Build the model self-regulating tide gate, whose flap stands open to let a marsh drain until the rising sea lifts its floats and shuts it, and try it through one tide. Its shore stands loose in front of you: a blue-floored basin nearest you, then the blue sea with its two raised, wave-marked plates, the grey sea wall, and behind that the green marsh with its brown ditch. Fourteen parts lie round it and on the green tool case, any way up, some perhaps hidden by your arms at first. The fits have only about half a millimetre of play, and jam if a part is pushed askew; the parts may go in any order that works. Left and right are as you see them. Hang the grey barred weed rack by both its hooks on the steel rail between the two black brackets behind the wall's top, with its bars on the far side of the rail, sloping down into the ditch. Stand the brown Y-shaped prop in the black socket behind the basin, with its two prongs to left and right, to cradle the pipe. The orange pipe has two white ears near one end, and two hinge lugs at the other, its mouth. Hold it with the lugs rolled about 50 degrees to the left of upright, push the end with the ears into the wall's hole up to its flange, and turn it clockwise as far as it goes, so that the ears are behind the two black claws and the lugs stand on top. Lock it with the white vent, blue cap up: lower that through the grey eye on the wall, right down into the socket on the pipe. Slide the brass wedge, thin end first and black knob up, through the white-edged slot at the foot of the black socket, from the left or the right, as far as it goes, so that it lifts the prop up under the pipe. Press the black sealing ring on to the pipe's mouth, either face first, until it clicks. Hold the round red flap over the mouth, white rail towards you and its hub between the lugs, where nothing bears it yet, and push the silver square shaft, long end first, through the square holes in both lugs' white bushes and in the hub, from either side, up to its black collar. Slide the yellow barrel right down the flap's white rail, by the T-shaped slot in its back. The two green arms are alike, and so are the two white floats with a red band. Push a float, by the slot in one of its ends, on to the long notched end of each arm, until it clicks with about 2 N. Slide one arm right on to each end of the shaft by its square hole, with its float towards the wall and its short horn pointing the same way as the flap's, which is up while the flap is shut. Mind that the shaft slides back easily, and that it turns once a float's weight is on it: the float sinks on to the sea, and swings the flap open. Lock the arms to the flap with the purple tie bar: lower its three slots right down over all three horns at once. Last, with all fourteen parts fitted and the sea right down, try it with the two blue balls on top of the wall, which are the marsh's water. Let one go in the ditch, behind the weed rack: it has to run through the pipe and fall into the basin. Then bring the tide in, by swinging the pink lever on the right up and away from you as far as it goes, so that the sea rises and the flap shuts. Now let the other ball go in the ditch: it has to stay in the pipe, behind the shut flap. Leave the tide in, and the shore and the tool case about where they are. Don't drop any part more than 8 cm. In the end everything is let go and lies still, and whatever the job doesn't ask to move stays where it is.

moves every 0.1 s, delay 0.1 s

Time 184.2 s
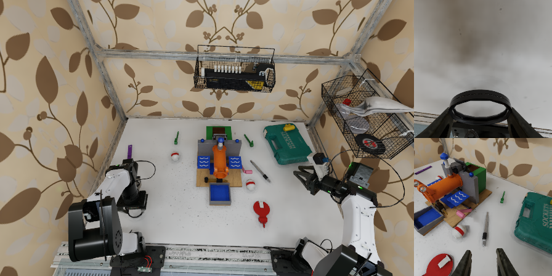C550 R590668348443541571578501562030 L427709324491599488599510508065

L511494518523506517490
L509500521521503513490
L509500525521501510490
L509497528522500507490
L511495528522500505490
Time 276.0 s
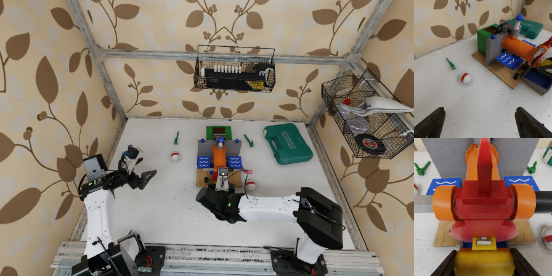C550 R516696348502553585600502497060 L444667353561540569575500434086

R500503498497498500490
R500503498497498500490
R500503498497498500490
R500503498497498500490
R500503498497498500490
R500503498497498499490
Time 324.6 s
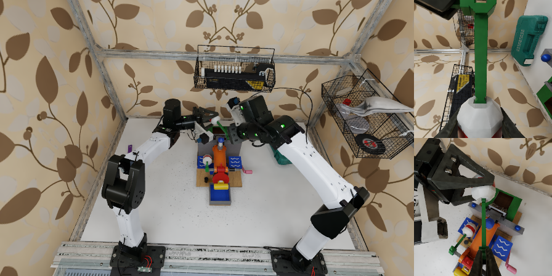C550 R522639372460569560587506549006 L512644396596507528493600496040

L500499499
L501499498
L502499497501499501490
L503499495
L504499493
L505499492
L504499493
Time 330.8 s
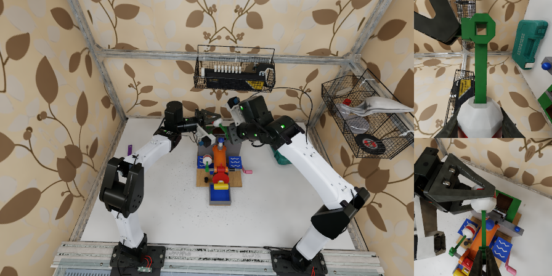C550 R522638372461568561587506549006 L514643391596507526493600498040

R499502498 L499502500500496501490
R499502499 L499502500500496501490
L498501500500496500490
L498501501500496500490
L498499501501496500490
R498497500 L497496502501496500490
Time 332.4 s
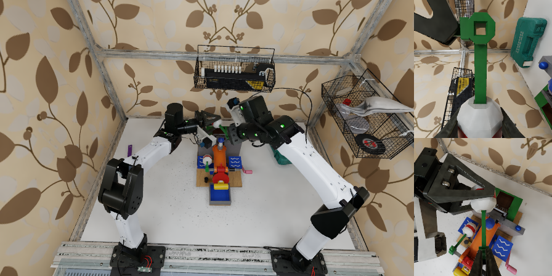C550 R522639372460569560586506550005 L514644391595508530493600497040

L500499500500501500505
L500499500500501500515
L495504505499499501507
R502500498 L490505506498499501505
R502500498 L489507505
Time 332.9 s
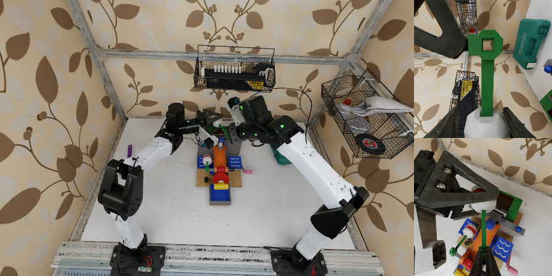C550 R522639372460569561587507549005 L516642390596506529494600499054

R502500498 L483507501
R502500498 L477507498497500501500
R502500498 L469507494494499501500
R502501498 L464508492492498501500
R510504494496503498496 L458508491483495500500
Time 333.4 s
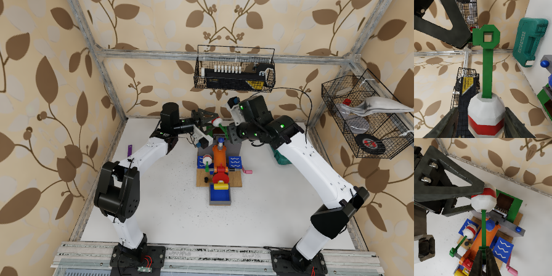C550 R522639373460568561587507549005 L509641389595506529494600499054

R518507489491507497496 L453509489475492499500
R524509487489512497496 L447519484461488497500
R527508486488516498496 L442531479451485494500
R526512488489517498496 L441542473443483491500
R525515489489517498496 L443549469440482488500
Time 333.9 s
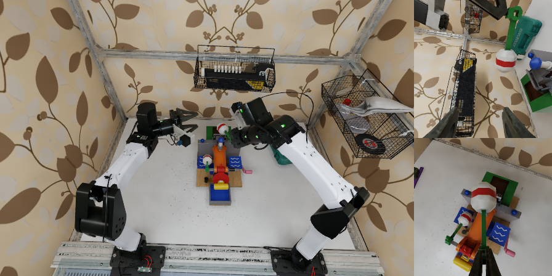C550 R528644368470578555591508540006 L489636383590511541499597475054

R524519491490517498496 L448553465439481485500
R524524491490517497496 L452556461439480483500
R525530491491518496496 L456557458440478480500
R525530491492519496496 L458556456441477478500
R524533490493519496496 L460556455444475476500
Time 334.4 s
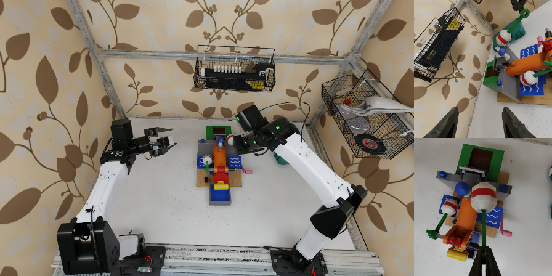C550 R534655364485587547598506521006 L468646370580526554527566430054

R523533490494518496496 L461555456447474474500
R519532490495516496496 L460554460454473474500
R513528492497514497496 L459550465460472475500
R505520495499510498496 L466541474470477479500
R499515497500507499496 L474533482478482483500
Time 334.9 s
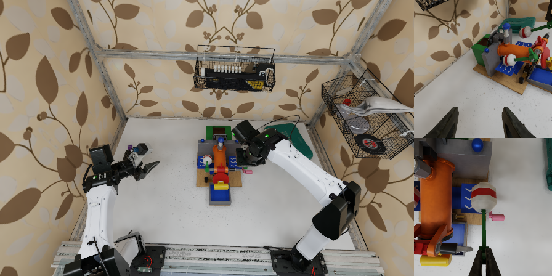C550 R542672359501593536600498503006 L449660357564537568565521427054

R494508498502504500496 L488525488484490487500
R492506499502502500496 L496520492488496490500
R495504500 L500516494490499491500
R498503502 L501515495491499492500
R499503502 L501515495491499493500
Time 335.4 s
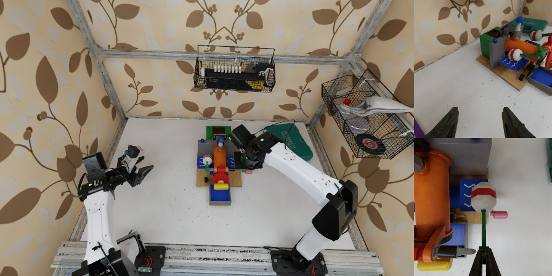C550 R540674357502593536600497500006 L444663354559539571574510434054

R500503502 L501515495491500493500
R500503501 L501514496492500494500
R500503501 L501510497495500495500
R500503501 L501505498498500498500
R499502501
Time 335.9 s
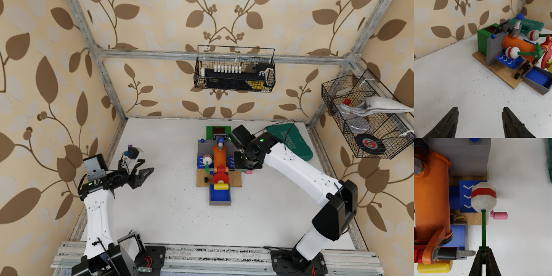C550 R540675358503593536600497499006 L444667353560541569575500434054

hold
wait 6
R499500500
R497500500
R495500500
R494499500
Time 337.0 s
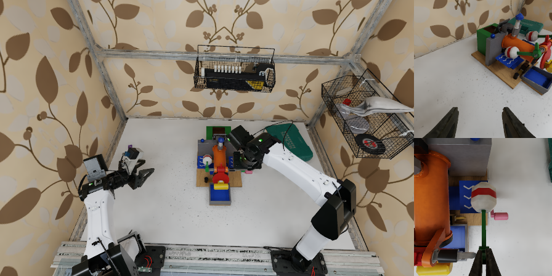C550 R539676358504593536600497499006 L444667353561541568575500434054

R494498500
R493496501502500501496
R490495500
R488495500
R486495500500499503496
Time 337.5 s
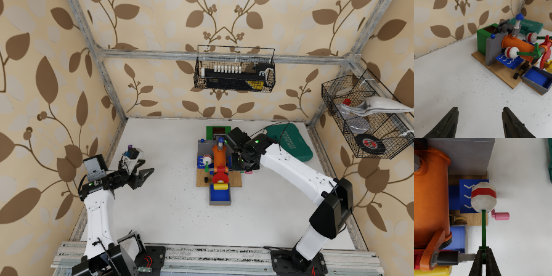C550 R539677358507593537600494498005 L444667353561540569575500434054

R484494501500499504496
R483494501500499505496
R482494501501498506496
R481494501501498507496
R482494501501498507496
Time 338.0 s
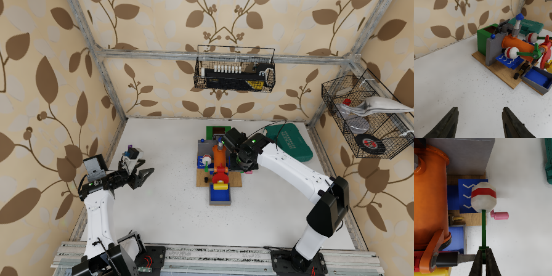C550 R538677358509593537600491498005 L444667353561540569575500434054

R483494501501498507496
R484494501501498507496
R484494501501498507496
R484494501501499507496
R485494502501499507496
R488495502500499506496
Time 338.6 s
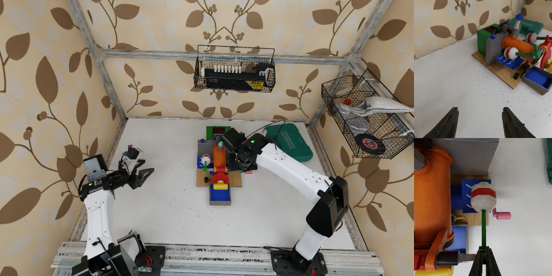C550 R537676357509592537600491498005 L444667353561540569575500434054

R489495502501499506496
R489496502501499506496
R489497502501499506496
R489497502501499506496
R489497502501499506496
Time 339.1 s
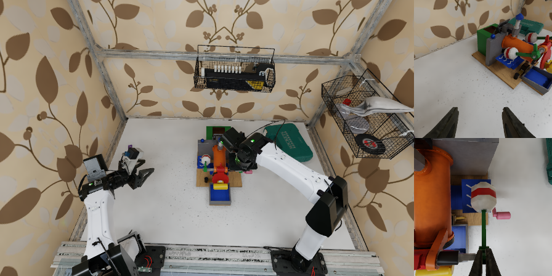C550 R537676357509593537600491498005 L444667353561540569575500434054

R490497502501499505496
R491497502501499505496
R492497503501499504496
R493497503502499504496
R493497503502500503496
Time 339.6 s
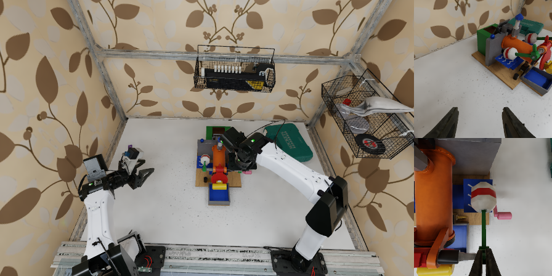C550 R536676357507593536600493499005 L444667353561540569575500434054

R494498503502500503496
R494498503502500503496
R494498503502500503496
R494498503502499503496
R495498503502499502496
R495498503502499502496
R495498503502499502496
R495498503502499502496
R495498503
R495498503
R497498503
R500498503501500502496
R503499502
R507500502500500501496
R508499502501501502496
R510498502502501503496
R511498501503502502496
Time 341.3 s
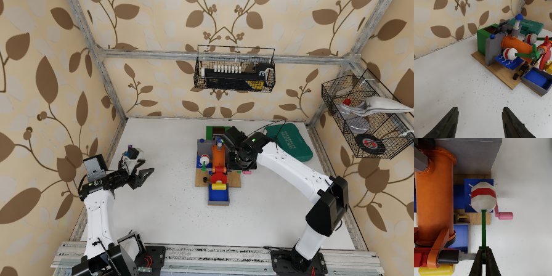C550 R536676357504594535600496498005 L444667353561540569575500434054

R512497501503502502496
R511497501503502500496
R511497501
R511498501
R511498501
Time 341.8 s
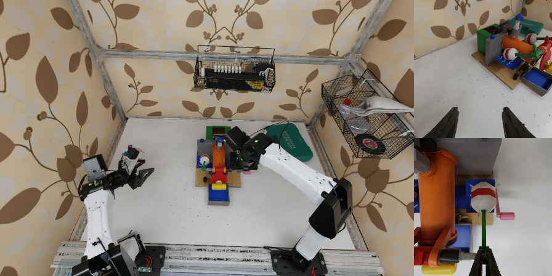C550 R536676357501593536600499498005 L444667353560540569575500434054

R511498501
R513498500501502497496
R519502499500502493496
R519502499500502493496
R517502498499502493496
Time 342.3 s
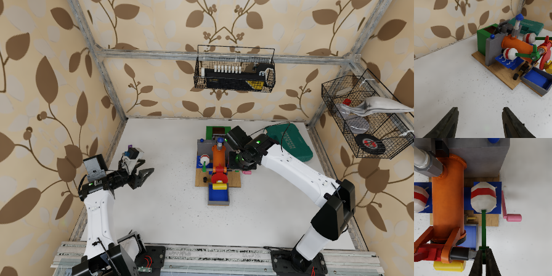C550 R534675358495592538600506498005 L444667353560540569575500434054

R516502498499502493496
R515502498499502493496
R514502498499501493496
R513502497498501494496
R512502497498501494496
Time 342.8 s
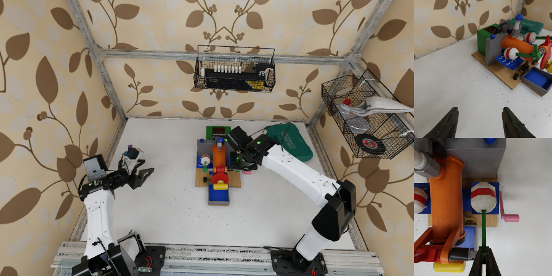C550 R535675358498592539600504498005 L444667353560540569575500434054

R507502497498500496496
R497501497
R493500498499498502496
R492500499500498503496
R493500500500499503496
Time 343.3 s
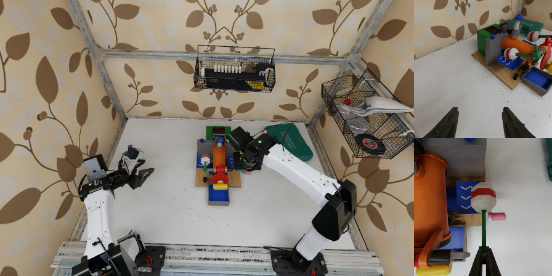C550 R540675357505593537600497496006 L444667353560540569575500434054

R495500500
R499500501500500501496
R502500501500501500496
R502500501
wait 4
R497500500501499501496
R494499500
R492499501501498502496
R492498502
R492498502
R492498502
R493500501
R493501501
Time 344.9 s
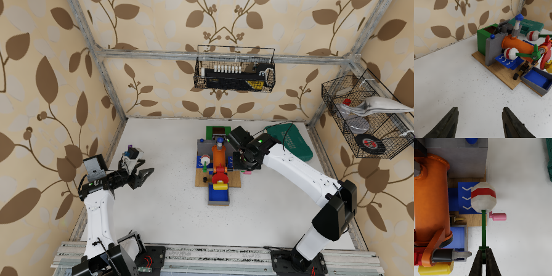C550 R539675357504592538600497496006 L444667353560540569575500434054

R493501501
R493501501
R494501501
R495501501
R497502501
R498502501
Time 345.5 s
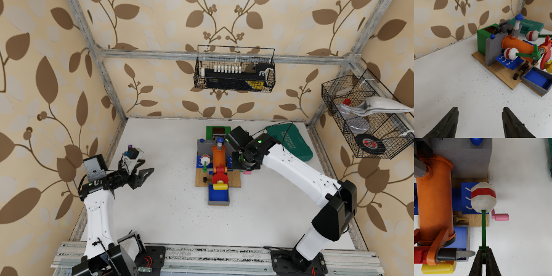C550 R538674358503592539600499497006 L444667353560540569575500434054

R499503500
R500503500
R500503500
R500503500
R500502500
hold
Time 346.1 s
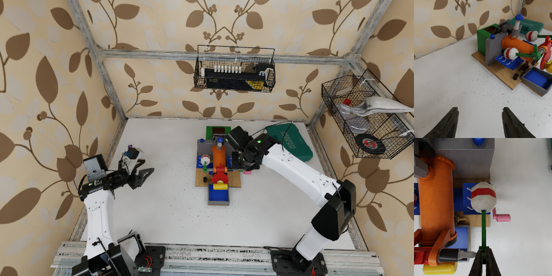C550 R537675358502592538600499497006 L444667353560540569575500434054

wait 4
R499500499
R497500499
R496500499
R495500500
R496500500
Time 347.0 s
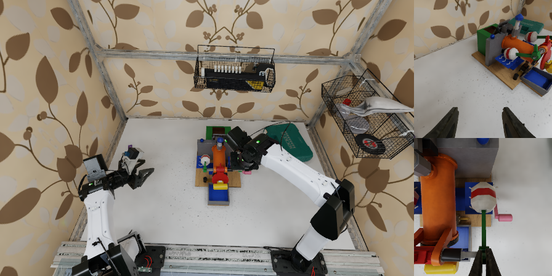C550 R536675358502592538600499498006 L444667353560540569575500434054

R497500500
hold
hold
hold
R502500499
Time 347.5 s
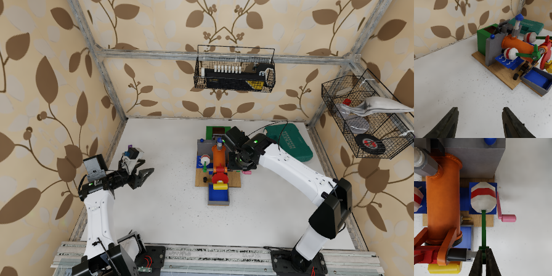C550 R535675358501592538600499499006 L444667353560540569575500434054

R502500499
R502500499
hold
hold
hold
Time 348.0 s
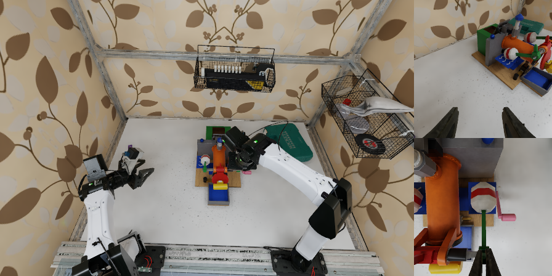C550 R535675358501592538600500497005 L444667353560540569575500434054

R500500500
R499500500
R496500500
R494500500
R493500500
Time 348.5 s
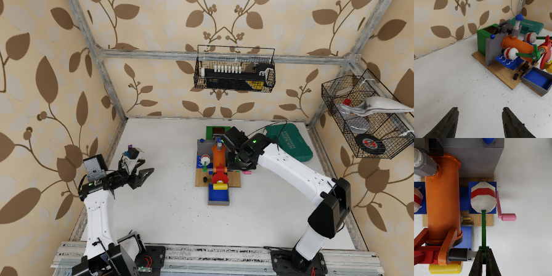C550 R534675357502592538600499497006 L444667353560540569575500434054

R493500500
R495500500
R497500500
hold
hold
